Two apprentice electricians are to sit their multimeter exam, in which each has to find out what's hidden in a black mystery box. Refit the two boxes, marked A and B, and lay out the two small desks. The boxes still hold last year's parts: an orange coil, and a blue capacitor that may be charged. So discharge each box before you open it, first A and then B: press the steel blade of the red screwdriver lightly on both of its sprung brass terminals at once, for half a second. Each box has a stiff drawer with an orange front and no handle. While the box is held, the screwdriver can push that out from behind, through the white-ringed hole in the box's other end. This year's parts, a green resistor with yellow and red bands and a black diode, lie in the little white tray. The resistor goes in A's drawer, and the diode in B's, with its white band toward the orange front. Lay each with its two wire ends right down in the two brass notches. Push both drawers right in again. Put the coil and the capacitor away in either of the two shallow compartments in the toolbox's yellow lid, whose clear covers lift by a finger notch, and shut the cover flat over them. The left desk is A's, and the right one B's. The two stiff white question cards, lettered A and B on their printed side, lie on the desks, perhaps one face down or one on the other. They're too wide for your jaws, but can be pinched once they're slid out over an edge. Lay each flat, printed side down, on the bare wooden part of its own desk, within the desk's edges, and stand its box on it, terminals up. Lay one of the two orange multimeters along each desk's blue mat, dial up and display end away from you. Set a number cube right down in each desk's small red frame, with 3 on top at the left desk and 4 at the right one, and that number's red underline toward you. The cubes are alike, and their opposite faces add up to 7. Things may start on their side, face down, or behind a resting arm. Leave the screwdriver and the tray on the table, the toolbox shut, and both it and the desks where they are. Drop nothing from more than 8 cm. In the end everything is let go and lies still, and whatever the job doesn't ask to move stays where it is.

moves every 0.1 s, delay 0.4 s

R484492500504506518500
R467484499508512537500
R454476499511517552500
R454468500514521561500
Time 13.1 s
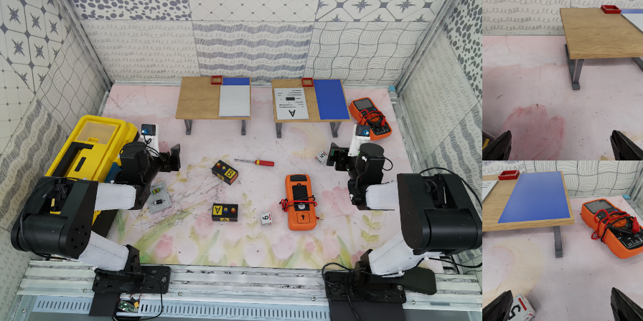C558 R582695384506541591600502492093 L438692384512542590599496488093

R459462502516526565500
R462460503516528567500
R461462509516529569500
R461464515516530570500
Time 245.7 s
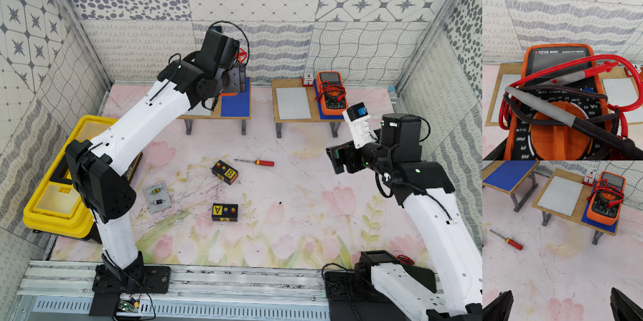C558 R567660356484569570597496526092 L489646406508563577600495494078

R500511491492504501500 L498532536507496501490
R497508493494501501500 L495521528507496500490
R496508493494499501500 L494516523506496500490
R496506494495499501500 L493510517505496501490
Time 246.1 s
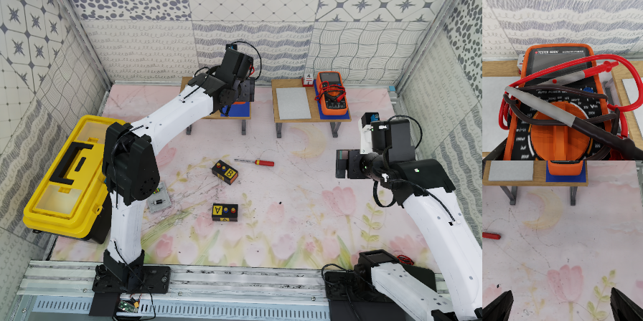C558 R573664350502578562600498499092 L494667419505564577600499494078

R497504496497499501500 L493507512503497502490
R497502498 L493505508502497502490
R498501499 L493504507502497502490
R498501500 L492505507502497502490
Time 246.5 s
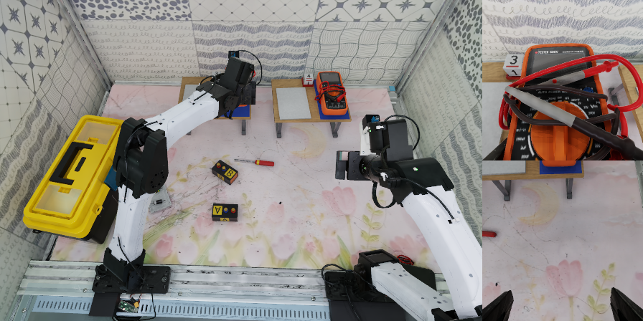C558 R573666349503581559600498497092 L495673425505561579600497495078

L492505506501496503490
L492506505501497503490
L493505504500497503490
L495500503501498502490
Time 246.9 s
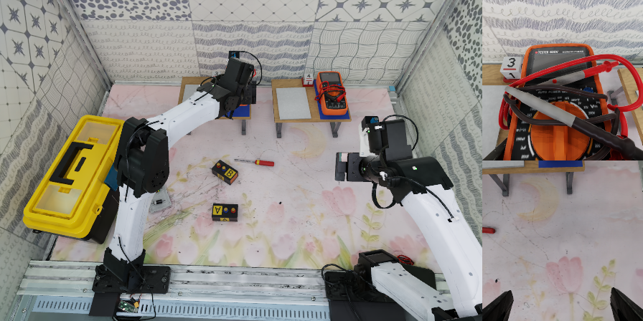C558 R573666348503581558600498498092 L495673426506560580600497495078

L497496502
L499494501
L500495501
L500495500
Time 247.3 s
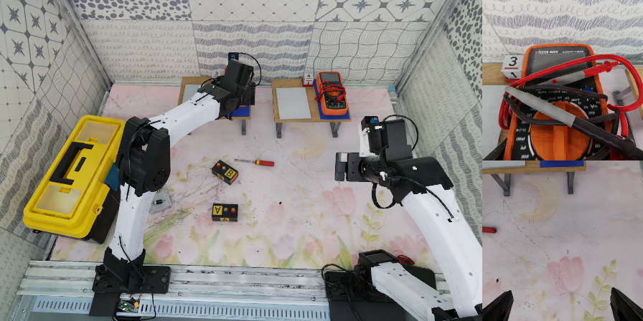C558 R572666348502582558600499498092 L494676427503560580600499496078

L501496500
L501496500
L501496500
L500496500
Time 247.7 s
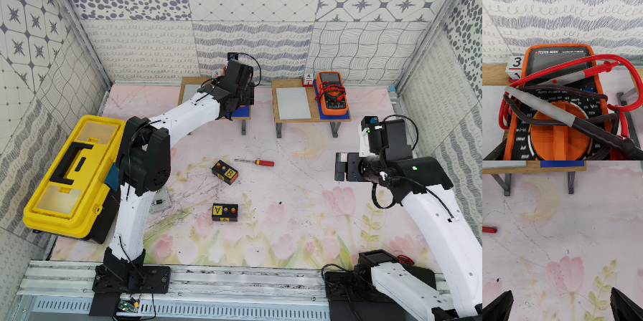C558 R572666348502582558600499498092 L493675427502560580600500497078

L500496500
L501496500
L501497500
L500497500
L500497500
L500497500
L501497500
L500497500
L500503504499500499490
L500508507497500500490
L501514509496500500490
L501525510494501500490
L500538504492501501490
L501545499491502502490
L502542496492502502490
